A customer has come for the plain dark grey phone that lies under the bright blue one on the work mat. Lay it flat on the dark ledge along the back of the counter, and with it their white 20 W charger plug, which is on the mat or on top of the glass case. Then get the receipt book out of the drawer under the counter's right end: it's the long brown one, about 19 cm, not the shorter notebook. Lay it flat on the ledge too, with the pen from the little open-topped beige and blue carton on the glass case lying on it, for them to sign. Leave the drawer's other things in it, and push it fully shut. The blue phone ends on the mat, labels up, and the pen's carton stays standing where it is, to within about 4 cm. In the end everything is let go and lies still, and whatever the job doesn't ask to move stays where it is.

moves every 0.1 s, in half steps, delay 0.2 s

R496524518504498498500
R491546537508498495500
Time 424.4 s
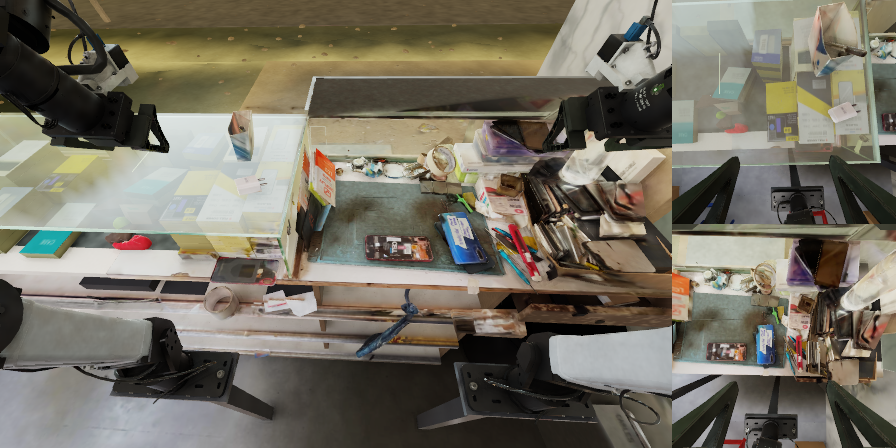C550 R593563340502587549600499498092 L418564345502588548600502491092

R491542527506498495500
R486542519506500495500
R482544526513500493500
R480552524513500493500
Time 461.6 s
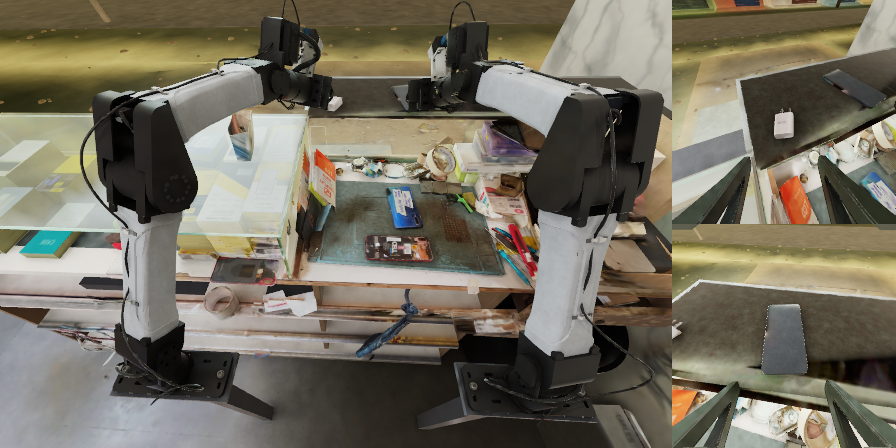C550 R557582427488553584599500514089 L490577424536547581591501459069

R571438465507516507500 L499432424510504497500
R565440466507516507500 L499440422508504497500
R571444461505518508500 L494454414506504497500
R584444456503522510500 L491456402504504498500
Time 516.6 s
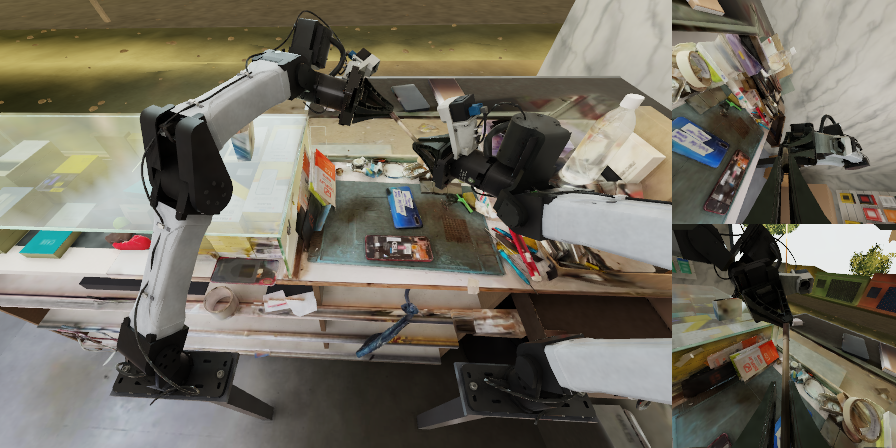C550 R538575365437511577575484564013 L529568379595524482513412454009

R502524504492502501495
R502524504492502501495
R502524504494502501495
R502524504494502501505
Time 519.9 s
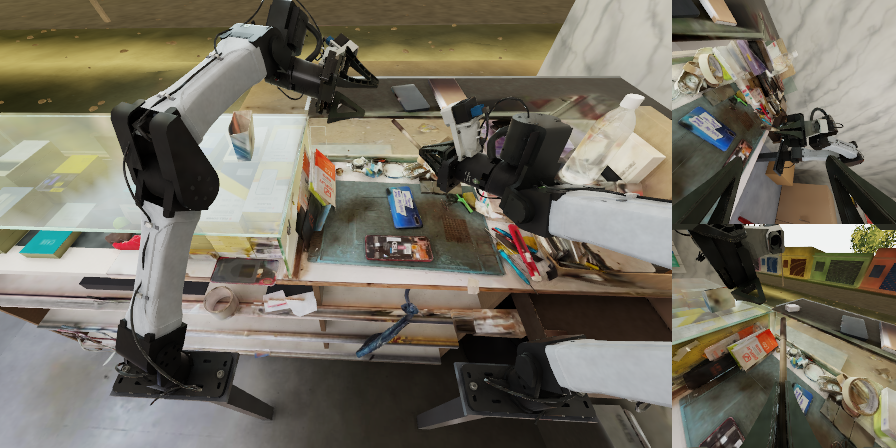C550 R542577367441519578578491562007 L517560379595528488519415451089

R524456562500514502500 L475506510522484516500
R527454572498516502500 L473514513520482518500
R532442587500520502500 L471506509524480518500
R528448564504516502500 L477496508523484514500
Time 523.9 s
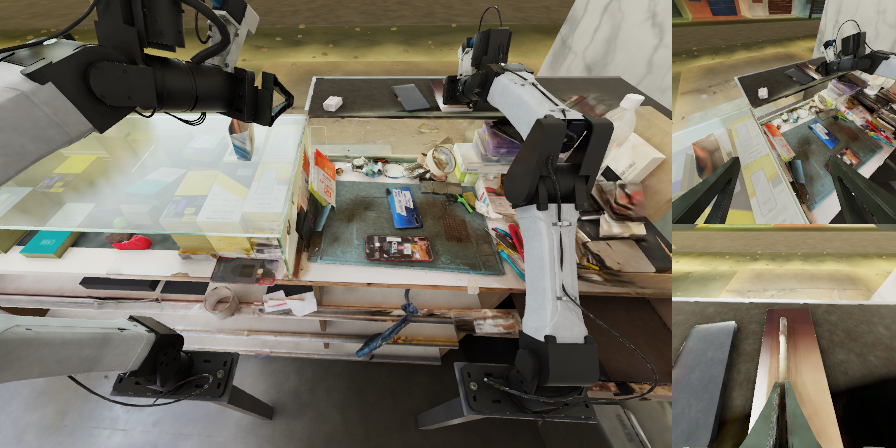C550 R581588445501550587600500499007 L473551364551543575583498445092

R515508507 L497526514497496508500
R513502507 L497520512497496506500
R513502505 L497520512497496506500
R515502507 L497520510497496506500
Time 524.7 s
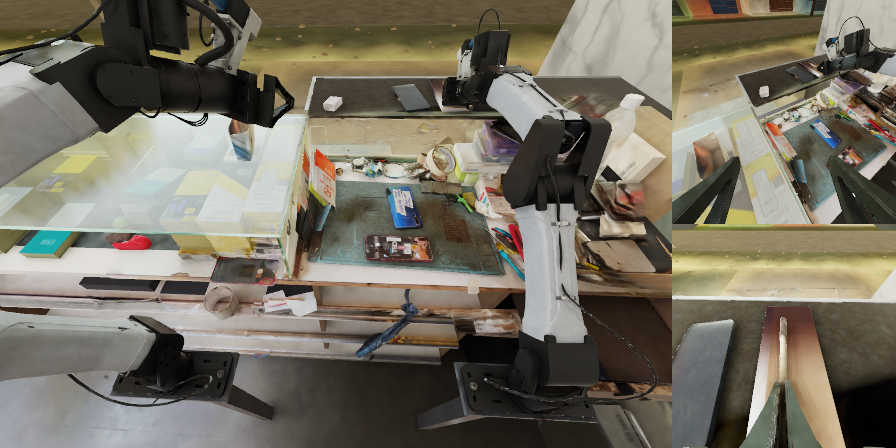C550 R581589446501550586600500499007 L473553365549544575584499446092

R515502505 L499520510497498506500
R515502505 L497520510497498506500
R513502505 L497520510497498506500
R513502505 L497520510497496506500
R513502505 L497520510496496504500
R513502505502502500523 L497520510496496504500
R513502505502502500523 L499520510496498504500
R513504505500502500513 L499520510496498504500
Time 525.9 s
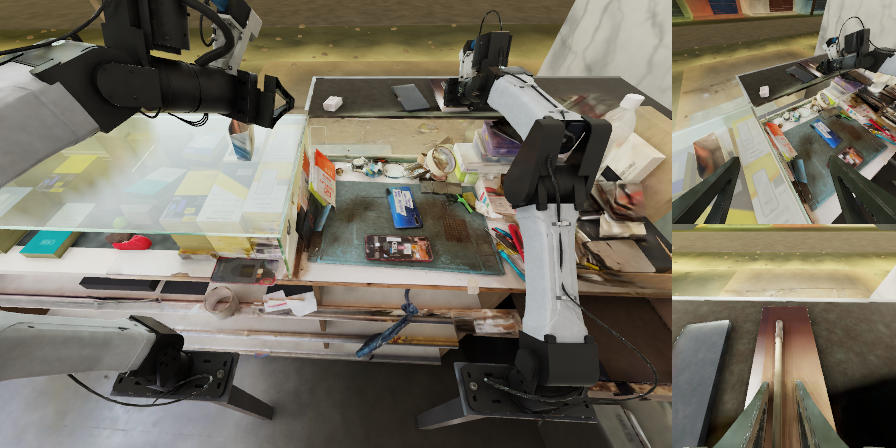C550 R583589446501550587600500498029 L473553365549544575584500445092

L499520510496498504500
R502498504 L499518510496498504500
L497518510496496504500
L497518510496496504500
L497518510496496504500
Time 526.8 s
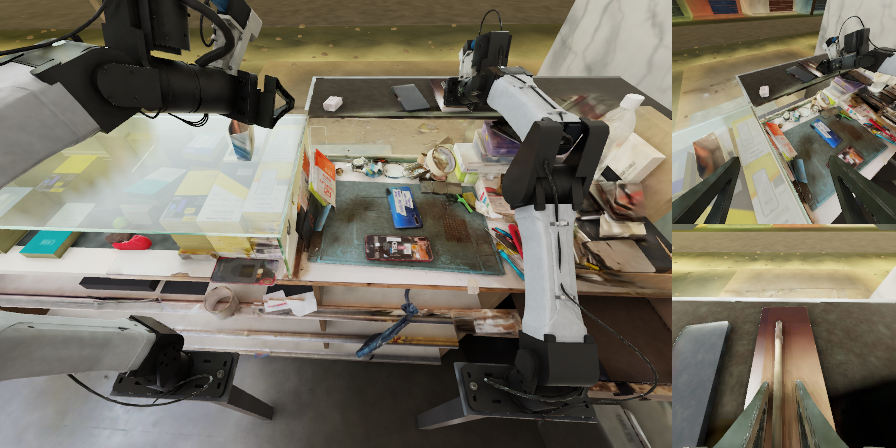C550 R583589447501550587600500498029 L473553365549544575584500445092

L497518510496496504500
L497518510496496504500
L497518510496496504500
R499468486 L497518510496498504500
R500440474 L499518510496498504500
R497410452 L497518510496496504500
R496382434 L497518512496496504500
R496376420510500499500 L497518510496496504500
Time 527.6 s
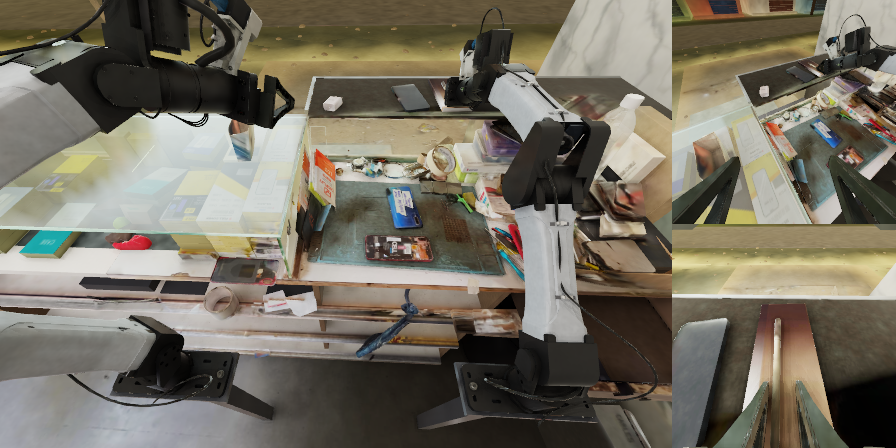C550 R583589445501553585600500498029 L473553365549544575584500445092

R496380412514500499500 L497518510496496504500
R505402409512502501470 L497518510496496504500
R515430406504506502471 L499518510496498504500
R523446409502508502492 L499518510496498504500
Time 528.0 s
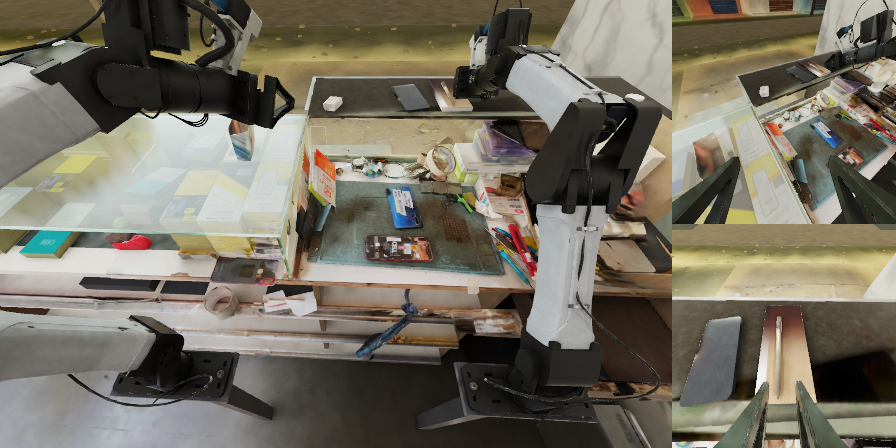C550 R583579434502553585600500498019 L473553365549544575584500445092

R536454414500514504500 L497518510496496504500
R544458417499516506500 L497518510496496504500
R550462417497520508500 L497518510496496504500
R538466434499516506500 L497518510496496504500
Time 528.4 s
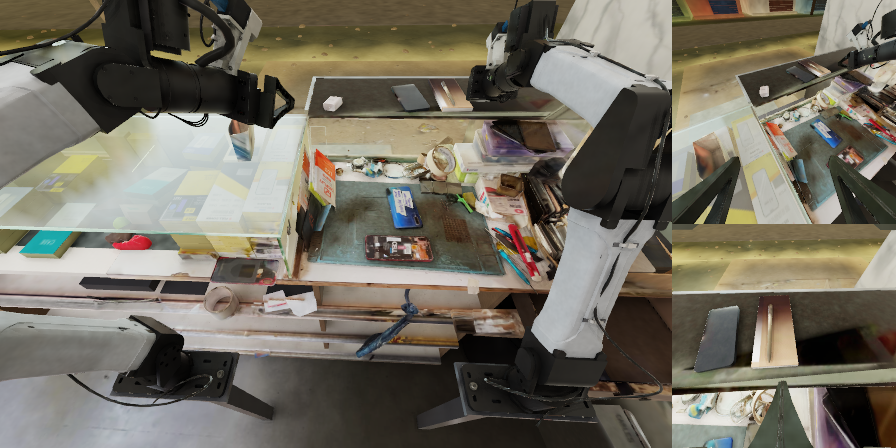C550 R588576421505557582600501493000 L473553365549544575584500445092

R536472434499516506500 L499518510496498504500
R535478426495518507500 L499518510496498504500
R544482415493522509500 L497518510496496504500
R536472432499518506500 L497518510496496504500
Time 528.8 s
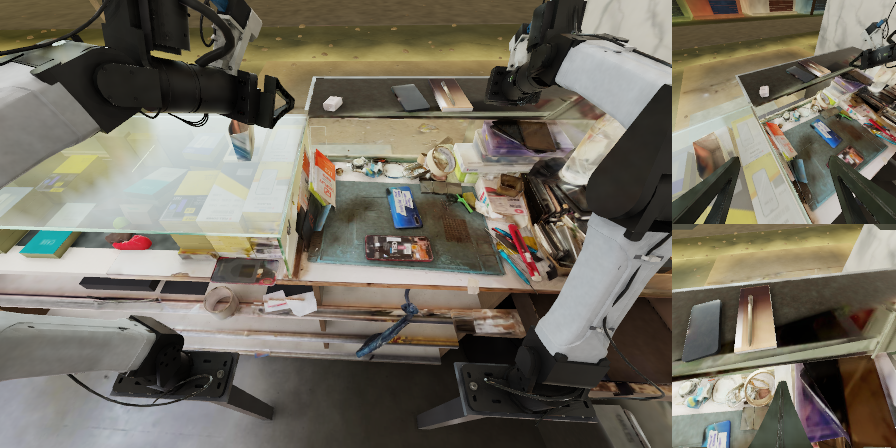C550 R596576412511562578599503483000 L473553365549544575584500445092

R532472431501518506500 L497518510496496504500
R531480423497518506500 L499518510496496504500
R538486412493522507500 L497518510496496504500
R530480431498518504500 L499518510496498504500
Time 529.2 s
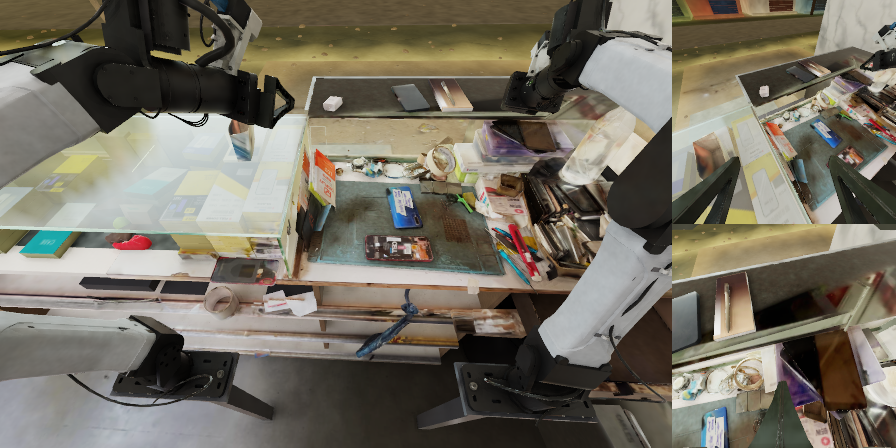C550 R604577402517567572596506473000 L473553365549544575584500445092

R525480429498518504500 L499518510496498504500
R522488419497520506500 L499518510496498504500
R529492409495522507500 L497518510496496504500
R523484427498518504500 L497518512496496504500
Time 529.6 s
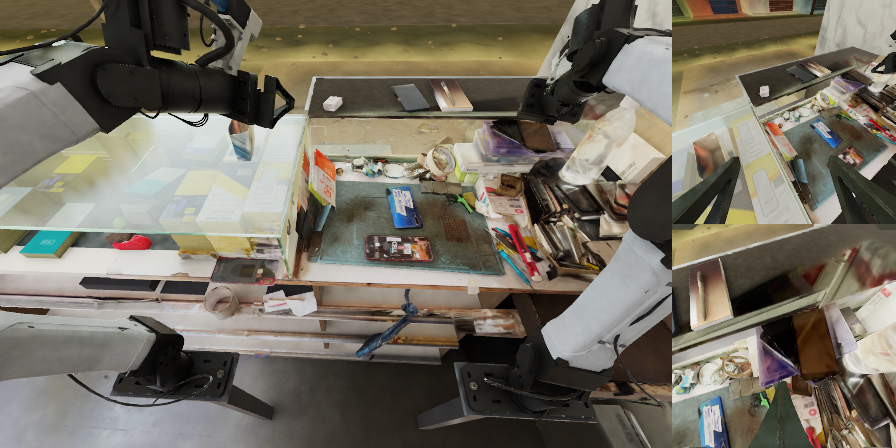C550 R609578393521571567593506464000 L473553365549544575584500445092

R519486428498518504500 L497516510496496504500
R516494420496520504500 L497514508
R521500406495524507500 L497514508
R517492426498518504500 L499514506
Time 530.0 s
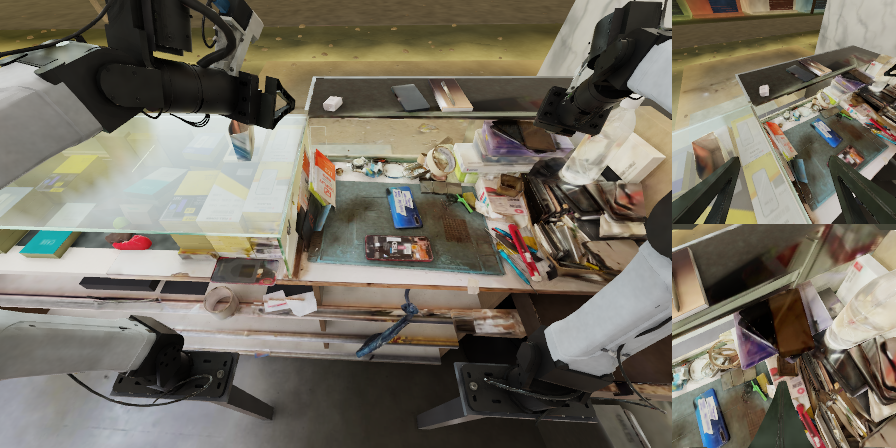C550 R615580382525576560589507454000 L473554366549545575584500446092

R515492426498518502500 L499512506
R510500419496520504500 L499514506
R513506404492524505500 L499514506
R509498427498518502500 L499514506
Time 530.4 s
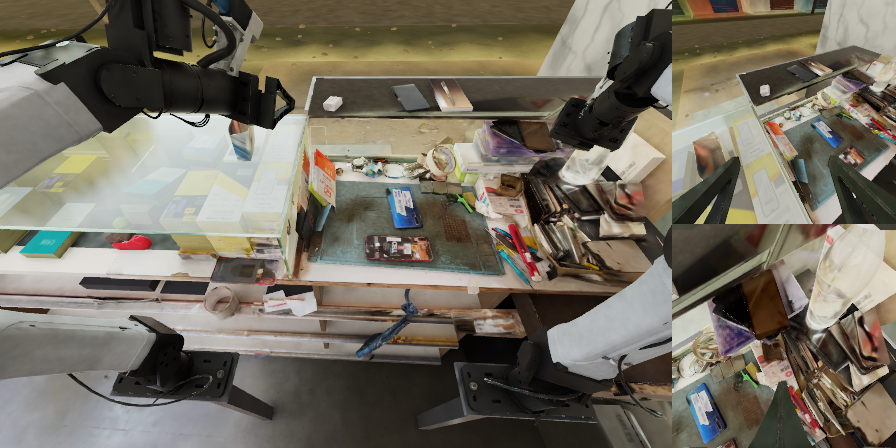C550 R619582369529581552582507443000 L473554366548545575584500446092

R507498427498520502500 L499514506
R504506419494520505500 L499514506
R507512405492524505500 L499514506
R505504427498518502500 L499512506
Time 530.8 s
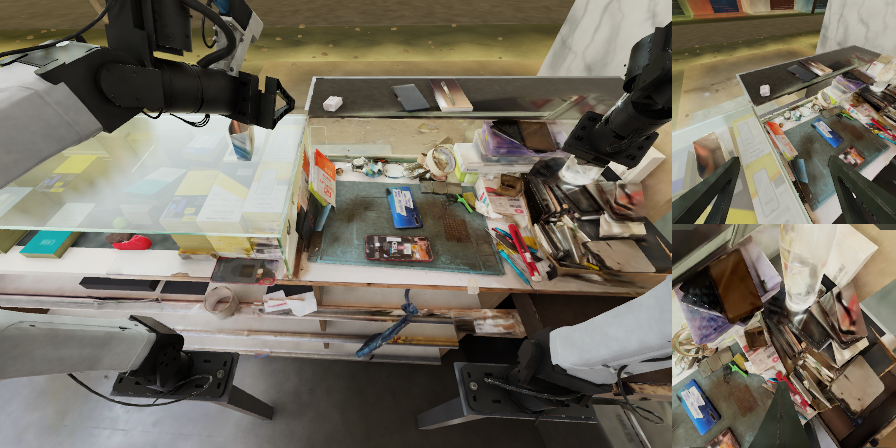C550 R622585358531584544575506435000 L473554366548545575584500446092

R505508427498518502500 L500510504
R507514421494520503500 L500506502
R509522409490524505500
R505514431496518502500
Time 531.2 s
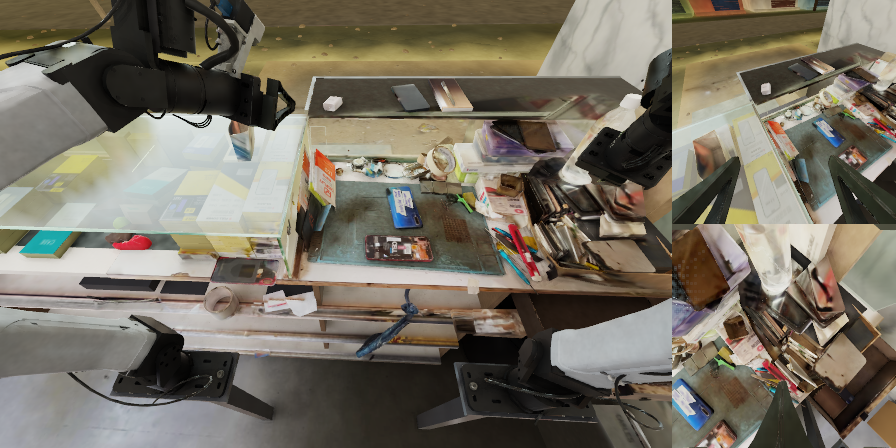C550 R624587346533587536568505426000 L473555367547546575585500447092

R510518433496518502500
R513524426494518505500
R516532414491522507500
R508524437494516505500
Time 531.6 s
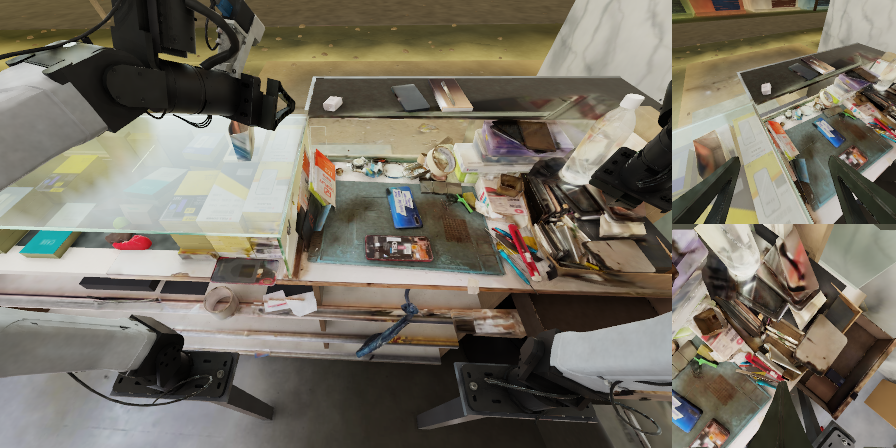C550 R627591335534590527558502419000 L473555367547546575585500447092

R508526441497512506500
R512532437497514508500
R517540426497516512500
R505530447499508508500
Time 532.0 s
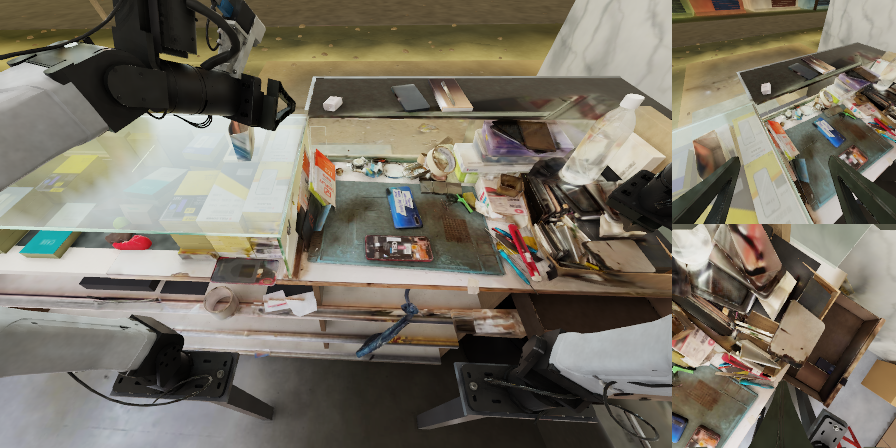C550 R632597323533593517548500412000 L473555367547546575585500447092

R506530453501504510500
R511534451503504510500
R521542442503508512500
R510532461503502510500
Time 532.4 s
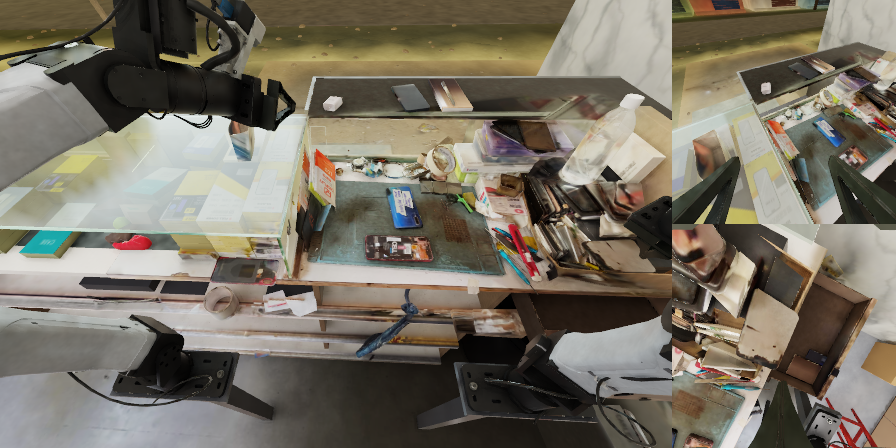C550 R636603313528595511537500407000 L473555367547546575585500447092

R509536463505500512500
R512544459507500513500
R517554446507504515500
R505540467505498512500
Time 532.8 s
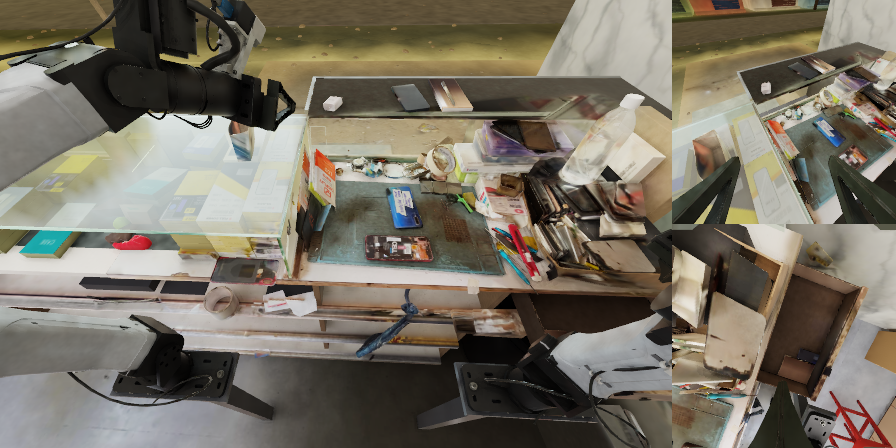C550 R642607303524597509528502404000 L473555367547546575585500447092

R501538468509496509500
R504540459511498509500
R507550443511504513500
R502554442515504513500
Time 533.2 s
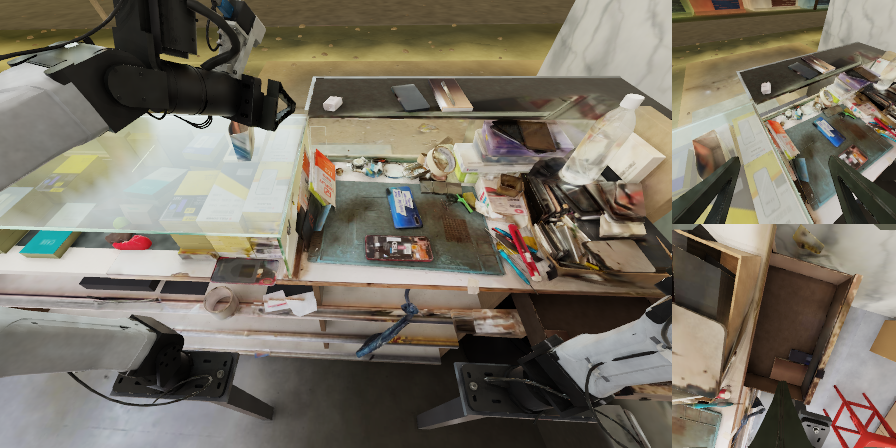C550 R645613296520598509523504403000 L473555367547546575585500447092

R498552442517504508500
R495548446519502508500
R489546449519502506500
R487546447520502504500
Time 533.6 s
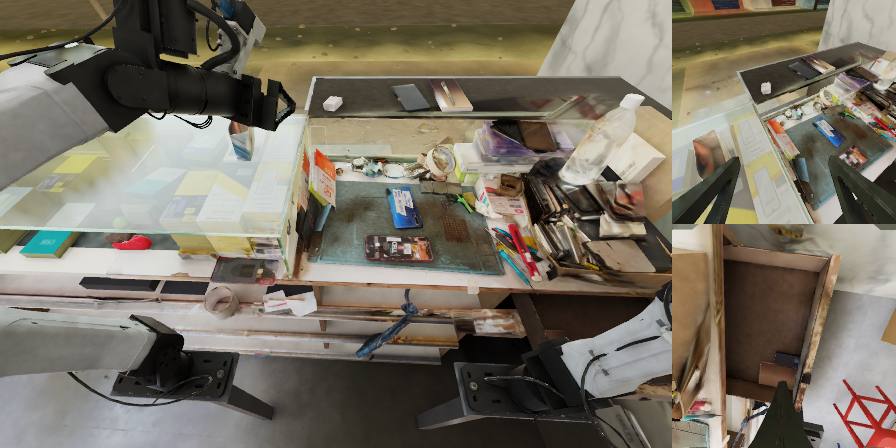C550 R649621281514598512510511401000 L473555367547546575585500447092

R485542451520502502500
R481544454522502500500
R478548456524504496500
R476548458526504496500
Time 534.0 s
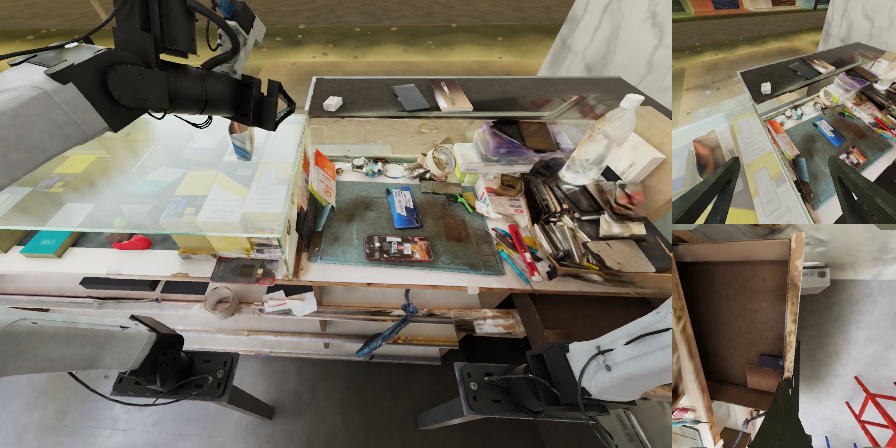C550 R649628268512598518500518402000 L473555367547546575585500447092

R478562482526500496500
R482574502526496494500
R479582516528494495500
R480554522522494496500
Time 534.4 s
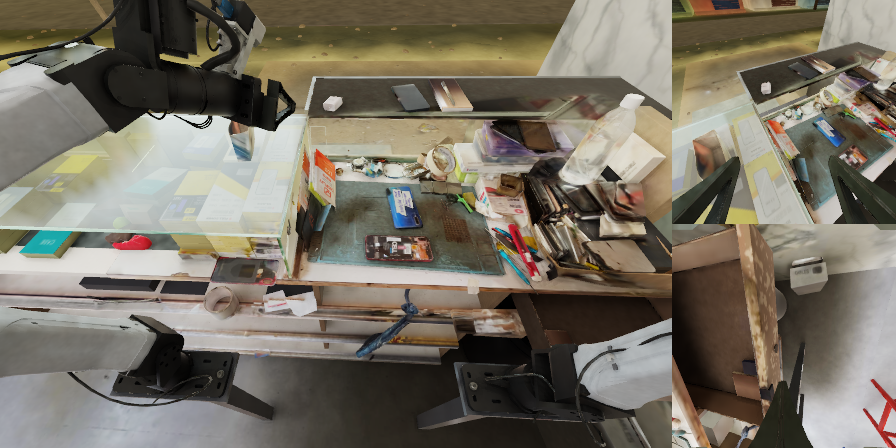C550 R648638258516595526492527404000 L473555367547546575585500447092

R485546536520492494500
R494546547517492492500
R490540563516492496500
R483522576514494501500
